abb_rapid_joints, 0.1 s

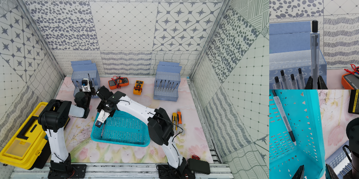R joints 53 121 110 -49 -10 -108, 299 131 144, 14 49 -86, 26 82 51, 32. L joints -8 119 51 74 -8 5, 534 252 164, 100 0 9, 0 -100 -5, 9. Camera -115 -67 888, 63 0 -78, 0 -100 1
T_ROB_R: MoveAbsJ [53.1,121.1,109.6,-49.3,-9.9,-108.1], vmax, fine, tool0;
T_ROB_R: g_MoveTo 32.5;
T_ROB_L: MoveAbsJ [-8.5,118.9,51.1,74.4,-8.0,4.8], vmax, fine, tool0;
T_ROB_L: g_MoveTo 8.8;

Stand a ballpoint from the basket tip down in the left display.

T_ROB_R: MoveAbsJ [53.7,124.9,112.7,-55.2,-9.1,-111.1], vmax, fine, tool0;
T_ROB_R: g_MoveTo 33.3;
T_ROB_L: g_MoveTo 0.0;
